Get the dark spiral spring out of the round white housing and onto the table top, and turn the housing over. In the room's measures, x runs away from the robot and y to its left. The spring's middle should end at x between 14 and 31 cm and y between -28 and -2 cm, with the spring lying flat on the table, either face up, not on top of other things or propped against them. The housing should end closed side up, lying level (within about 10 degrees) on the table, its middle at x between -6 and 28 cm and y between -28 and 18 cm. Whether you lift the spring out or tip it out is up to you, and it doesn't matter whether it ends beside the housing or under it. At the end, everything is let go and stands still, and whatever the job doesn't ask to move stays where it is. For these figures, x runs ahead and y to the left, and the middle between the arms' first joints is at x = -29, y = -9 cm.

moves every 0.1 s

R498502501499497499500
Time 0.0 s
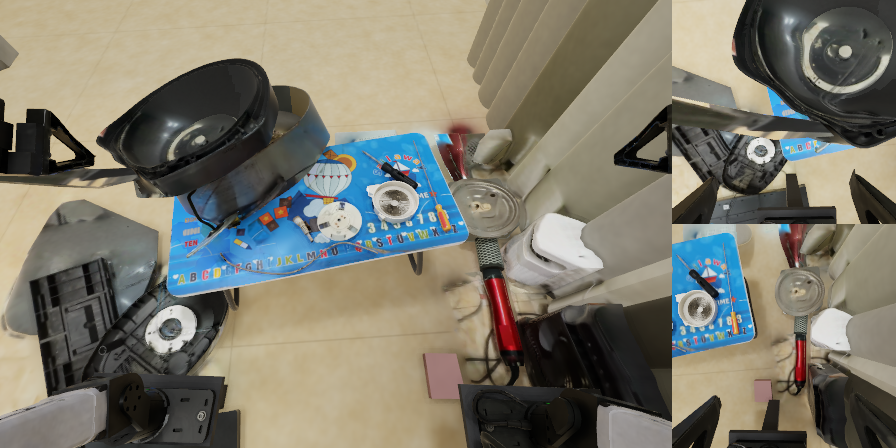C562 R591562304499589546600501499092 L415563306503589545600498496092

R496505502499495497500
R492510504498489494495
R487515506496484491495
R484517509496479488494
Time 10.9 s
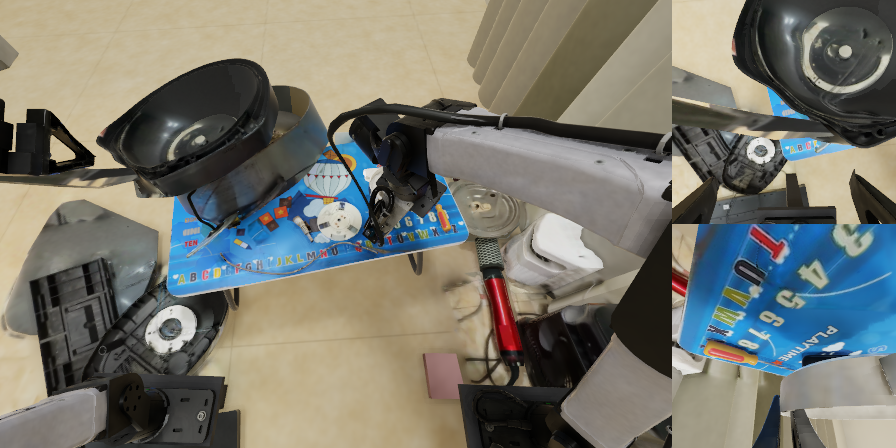C562 R537616327529590533428497569006 L415563306503589545600498496092

R478503497490516520495
R479508498488518521495
R479512498487518522495
R481513499486518522495
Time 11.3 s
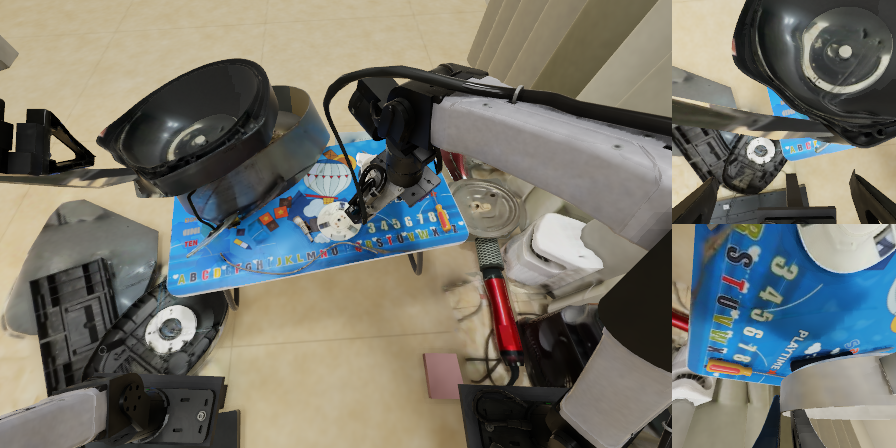C562 R530611327514596524441489580006 L415563306503589545600498496092

R481511499485518522495
R480511500485518522495
R479511501485518522495
R480512501484518522495
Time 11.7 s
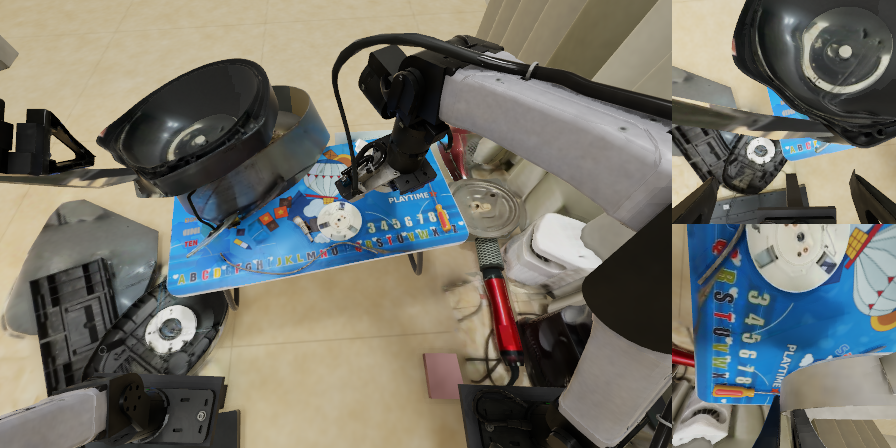C562 R525609328498599515458486590006 L415563306503589545600498496092

R480512502484517523495
R480512503484517523495
R480511503484517523495
R479511503483517523495
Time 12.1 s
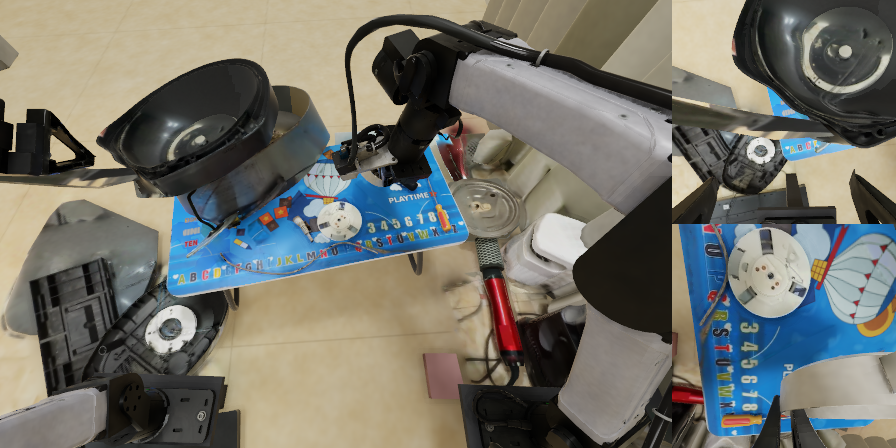C562 R521607330480598507477488596006 L415563306503589545600498496092

R479511505483517523495
R479512507484517524495
R479512508484517524495
R479513506483517524495
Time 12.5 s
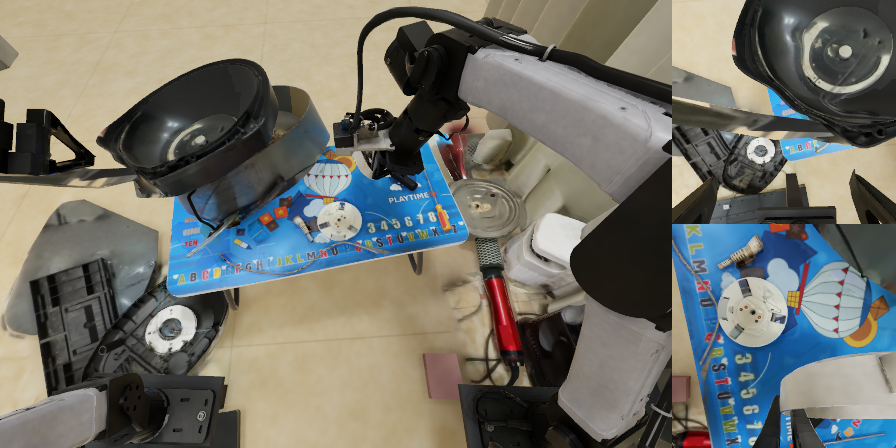C562 R516606333460592505495493600006 L415563306503589545600498496092

R480516504482517524495
R480519502481516524495
R482519499479516523495
R482517499480516523495
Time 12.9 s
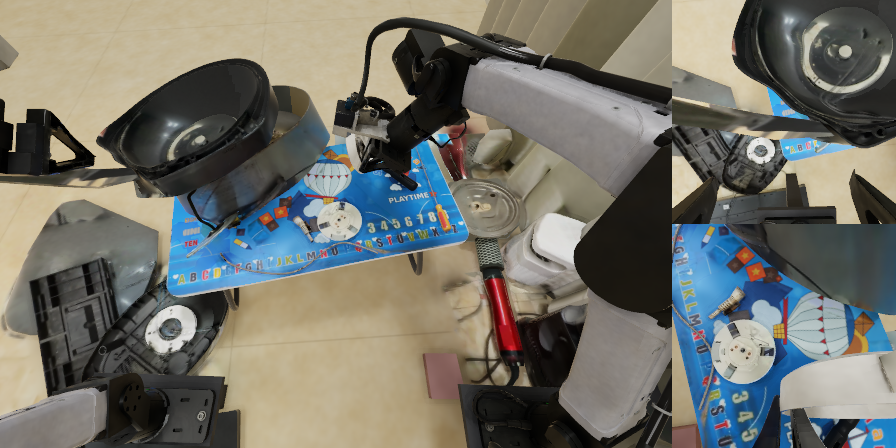C562 R510606338442581507513501599006 L415563306503589545600498496092

R482515499480516524495
R483514498480516524495
R483510497480515524495
R484510496479515524495
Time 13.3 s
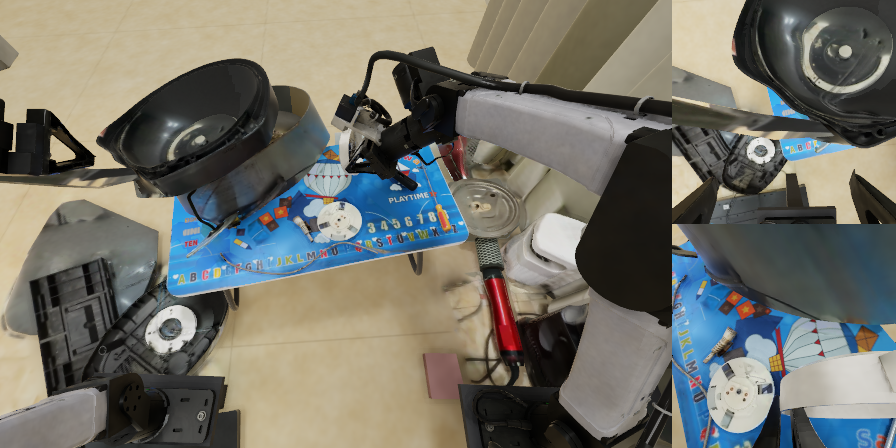C562 R504610341428568511528515595006 L415563306503589545600498496092

R484510495479515523495
R486512493479513523495
R489513491481511521495
R493511489483507516495
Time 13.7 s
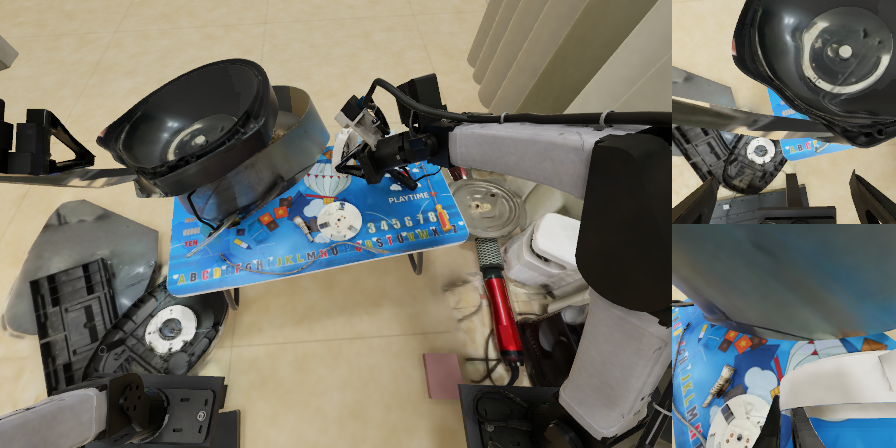C562 R499613344417553517538530588006 L415563306503589545600498496092

R498512487486504515495
R499512488491501516495
R501514487492499514495
R504516486494497515495
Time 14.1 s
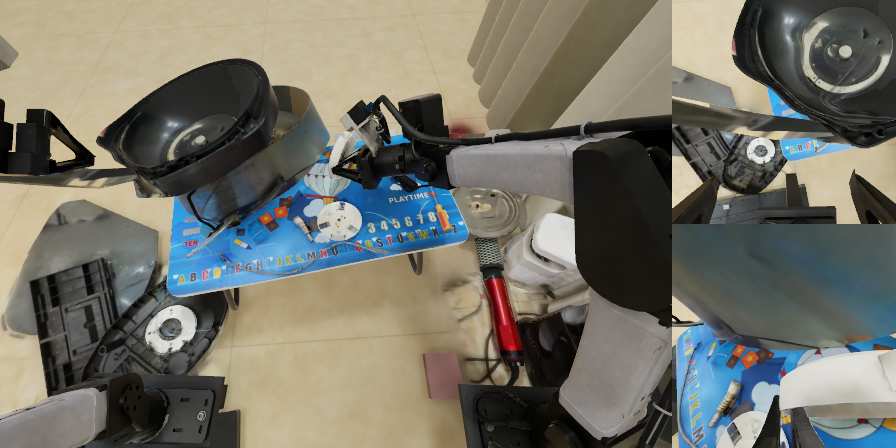C562 R497612343411540521536536586006 L415563306503589545600498496092

R506517486497497517495
R509523485496496517495
R511532484492496516495
R511536484490495512495
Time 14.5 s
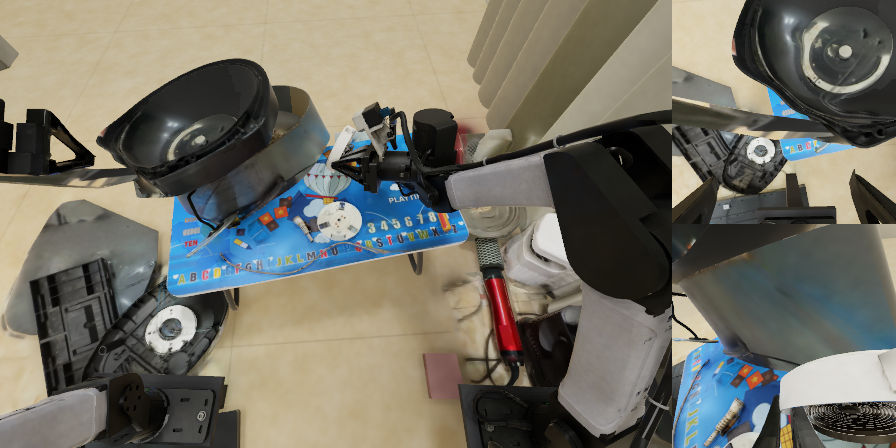C562 R497609343404517524528531591006 L415563306503589545600498496092

R510536484488495508495
R508531486488496504495
R507528488490497501495
R507527490491497500495
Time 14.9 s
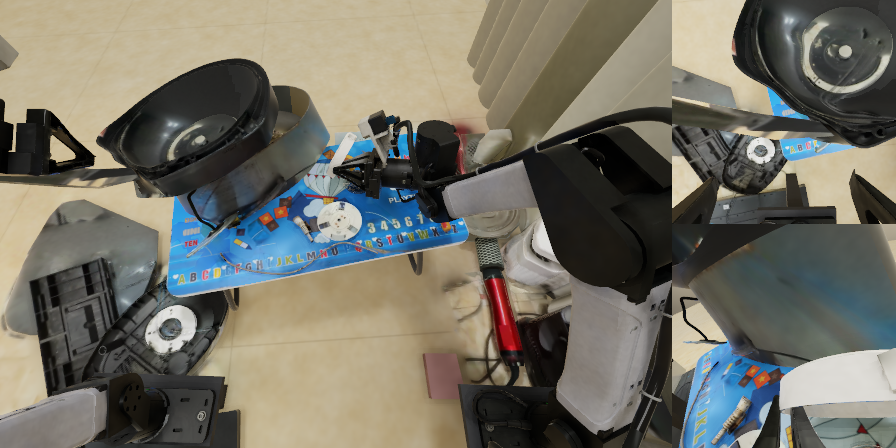C562 R498611342403513522525537590006 L415563306503589545600498496092

R507527491493497499495
R507527491493497499495
R506524492494498499495
R503513495497499499495
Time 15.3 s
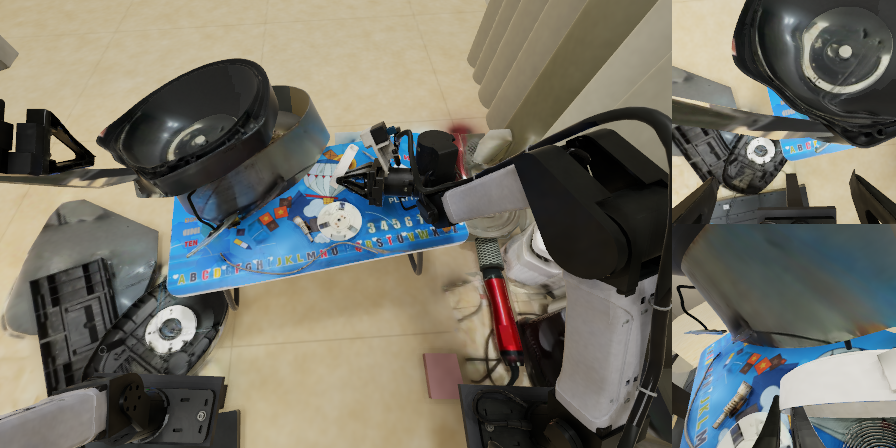C562 R499617340403515519524542588006 L415563306503589545600498496092

R501504498
hold
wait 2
R501488501502500501495
R501477501504500501495
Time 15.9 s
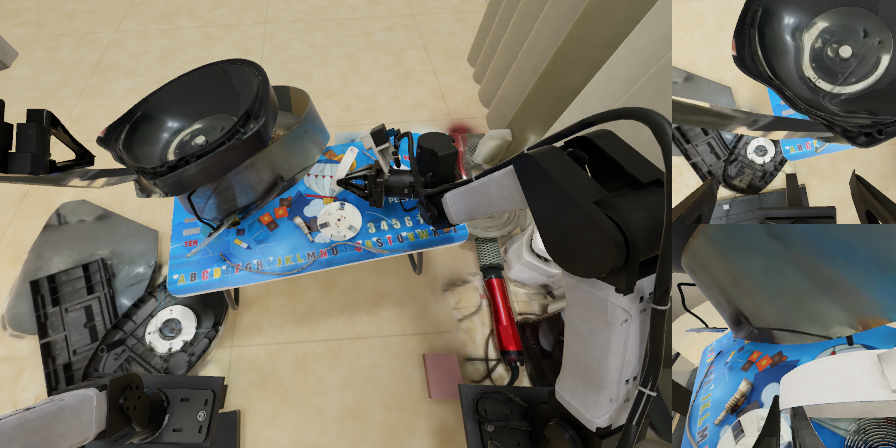C562 R500618339403515518523543588006 L415563306503589545600498496092

R502471500504503501495
R503465499505506500495
R506466500505513500495
R507471502506519499495
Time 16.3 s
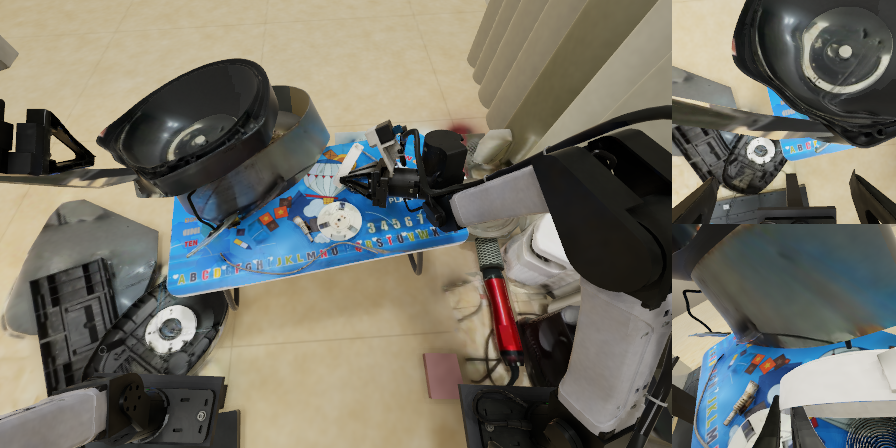C562 R502613338404515524528541587006 L415563306503589545600498496092

R509478504505524498495
R508482504505527498495
R507481504506528498495
R509481505506529498495
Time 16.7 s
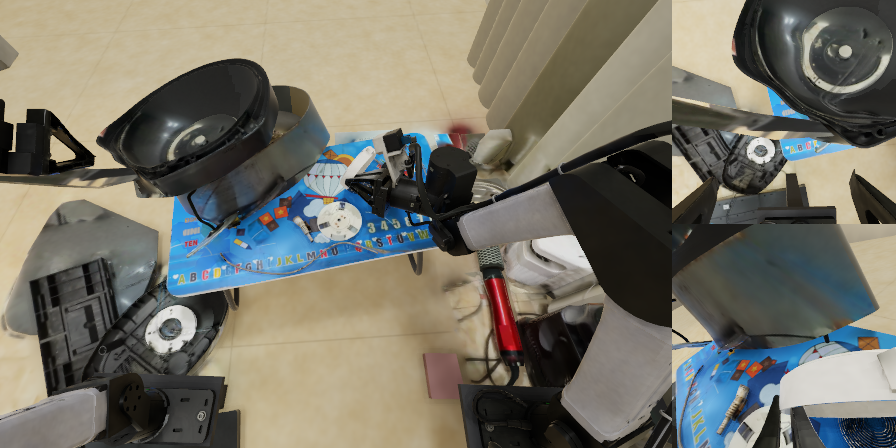C562 R505613336413518545549537579006 L415563306503589545600498496092

R511481507506530498495
R512481507506531498495
R513481507506531499495
R515482506506532499495
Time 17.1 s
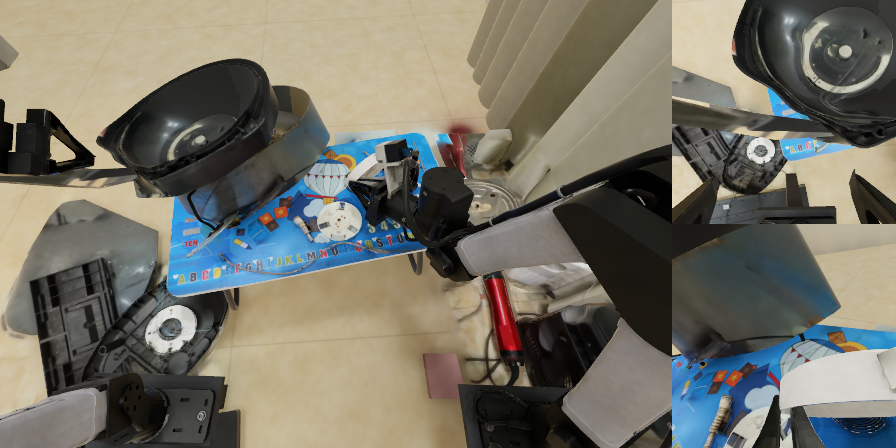C562 R506613335428521567569531565006 L415563306503589545600498496092

R517484506506532499495
R518486505506532499495
R520493505505533498495
R521500503504533497495
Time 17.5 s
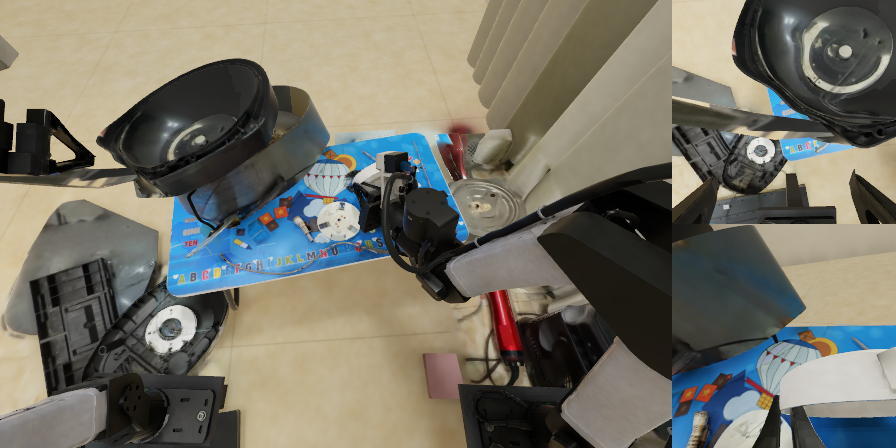C562 R509614335449521584585525545006 L415563306503589545600498496092

R522504502504533498495
R523510501503533498495
R522515499503531497495
R520512499503528498495
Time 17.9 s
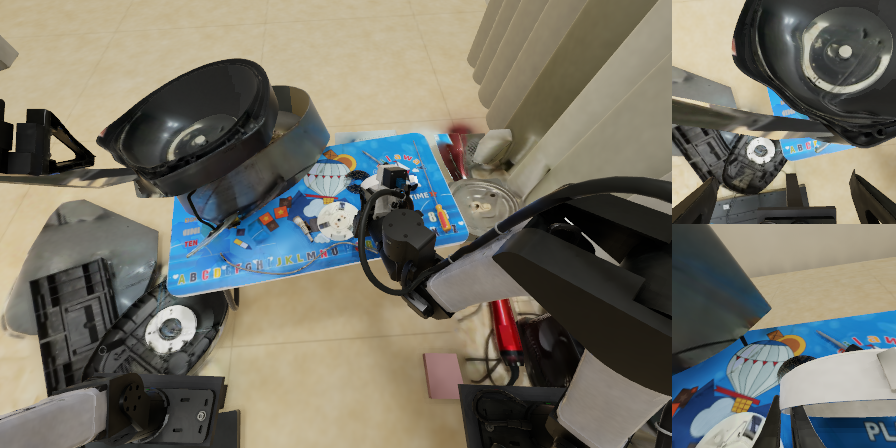C562 R513618334474520594595520522006 L415563306503589545600498496092

R516505500504521499495
R512500502505516501495
R506497502507512502495
R502499501506508502495
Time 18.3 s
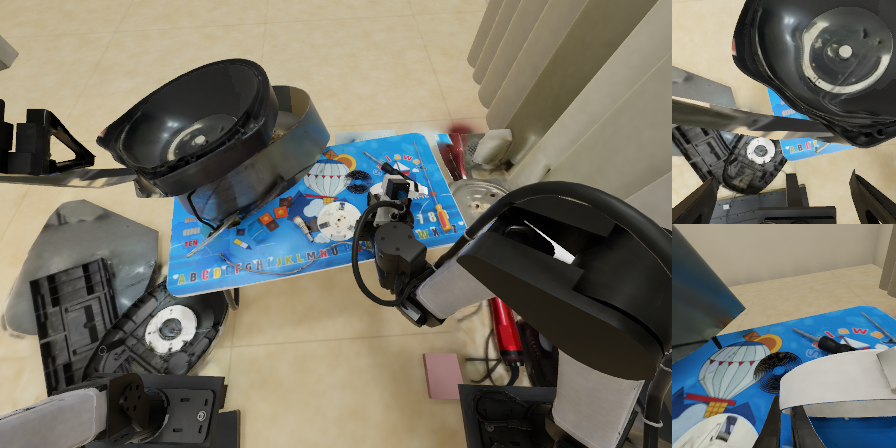C562 R517621334487516598598519510006 L415563306503589545600498496092

R499500500506506501495
R498502500506504500495
R498503500504503499495
R497504499503502498495
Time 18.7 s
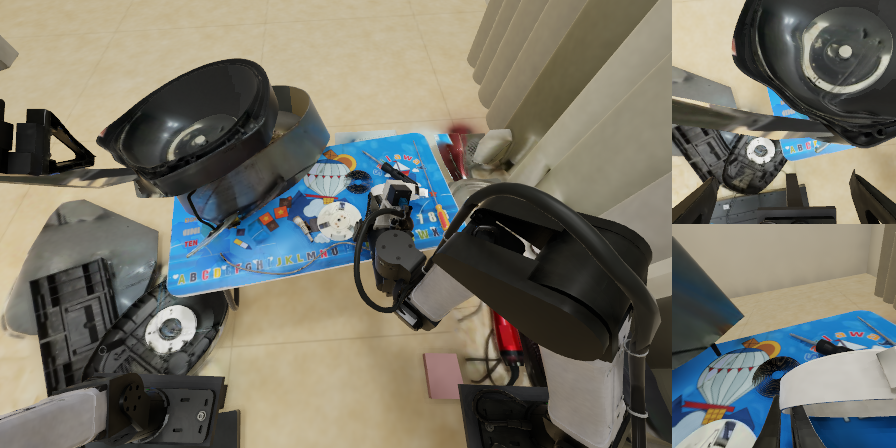C562 R517621333489509599597521509006 L415563306503589545600498496092

R497505499502502498495
R497505499501502498495
R497505499500502498495
R497504500
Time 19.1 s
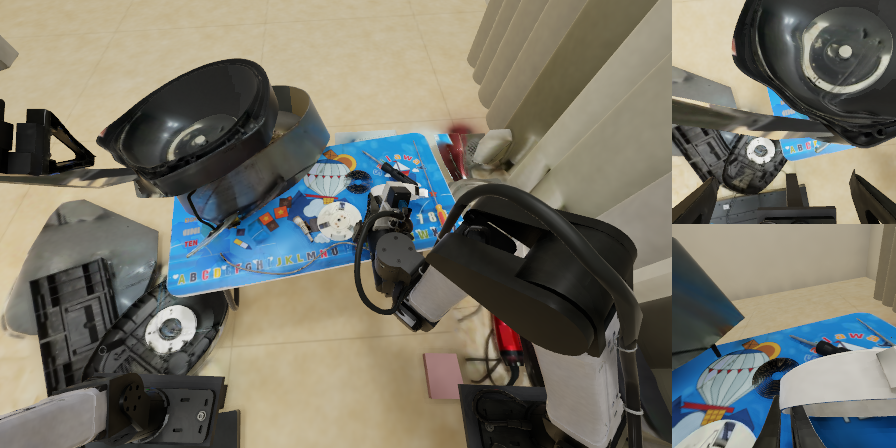C562 R517621333490508599598520509006 L415563306503589545600498496092

R497504500
R497504499
R497504499
R498504499
R498504499
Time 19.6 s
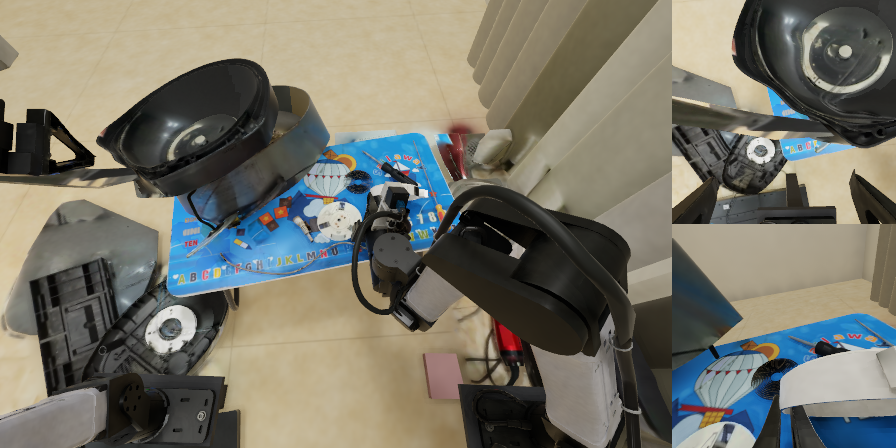C562 R517621334492507599598520507006 L415563306503589545600498496092

R498504499
R498503499
R499503499
R499503499
R499503499
R499503499
R500502499
R499502499
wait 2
R499498497500499500508
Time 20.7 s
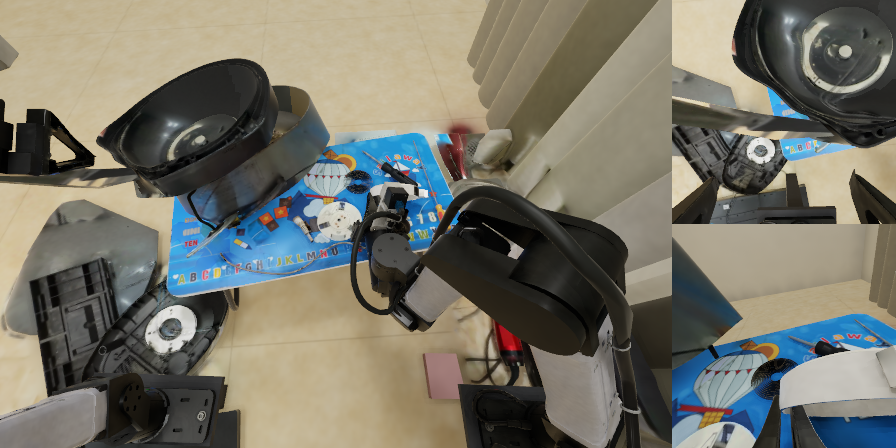C562 R517621334492507599598519506006 L415563306503589545600498496092

R499494495
R499491492501498501514
R500486488
R502483488502498502496
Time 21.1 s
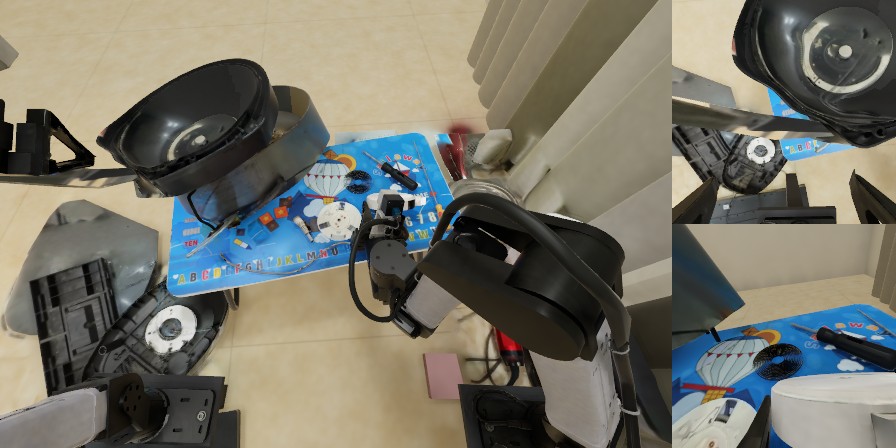C562 R516625330490512599598516509015 L415563306503589545600498496092

R503477490503499503491
R503473490504499503504
R502471490504498503507
R502471489504498503508
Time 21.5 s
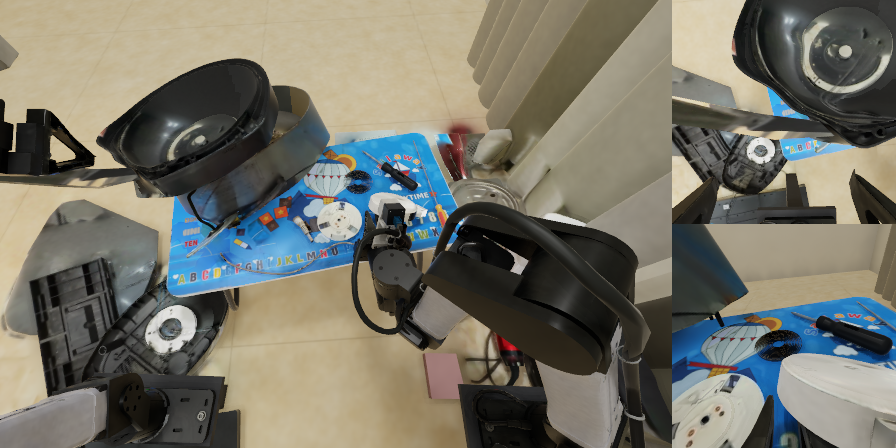C562 R517626325487515598599513511016 L415563306503589545600498496092

R501471489505498502506
R500469487505497503510
R501467486506497502507
R501459485506499503512
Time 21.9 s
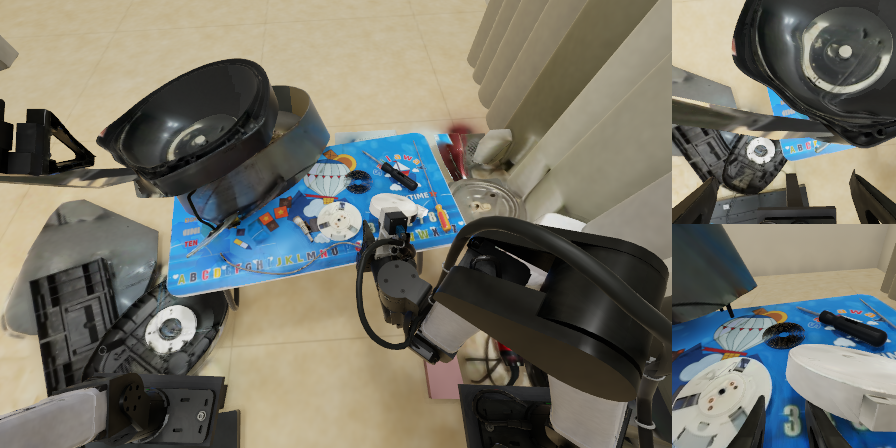C562 R517625319482517597598511516029 L415563306503589545600498496092

R500454483506500503509
R502450485504502502519
R505449488501505500515
R507449492498507500524
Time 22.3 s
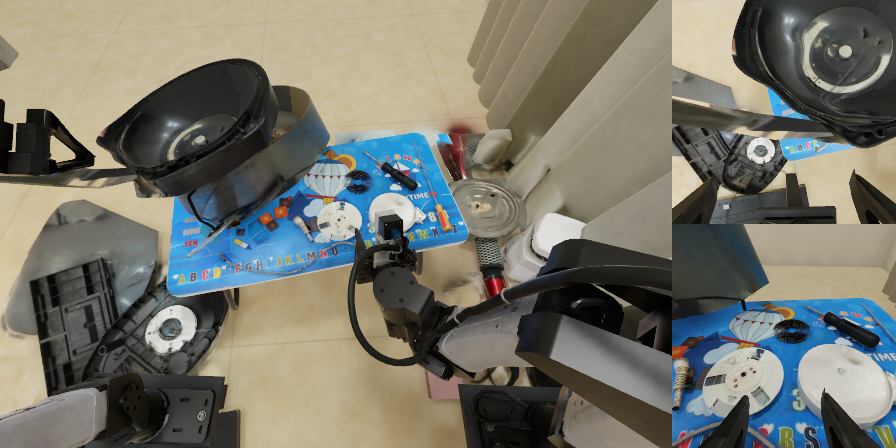C562 R515619312481525595598502519054 L415563306503589545600498496092

R507446495498508502517
R504442498498509504524
R500439500499510505517
R498442502501509508516
